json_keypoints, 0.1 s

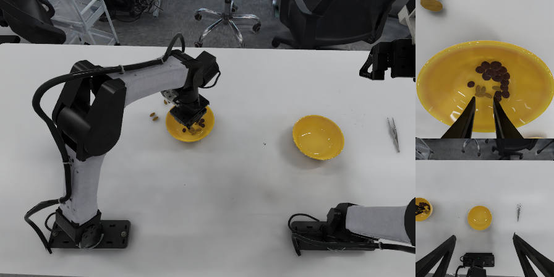R 276 -356 322, 47 1 -88, 0 -100 -1, 92. L 325 58 40, 1 -1 -100, 74 -67 1, 26. Camera -81 2 715, 46 1 -89, 1 -100 -1
{"right": {"points": [219.4, -357.8, 428.1, 276.3, -300.6, 323.2, 276.1, -412.3, 321.6]}, "left": {"points": [324.2, 60.1, 159.6, 342.4, 43.0, 40.0, 308.0, 74.0, 39.3]}}

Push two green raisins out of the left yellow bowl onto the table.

{"right": {"points": [219.4, -357.8, 428.3, 276.4, -300.6, 323.4, 276.2, -412.4, 321.9]}, "left": {"points": [319.4, 62.5, 151.7, 336.1, 47.8, 31.5, 300.7, 76.9, 31.8]}}
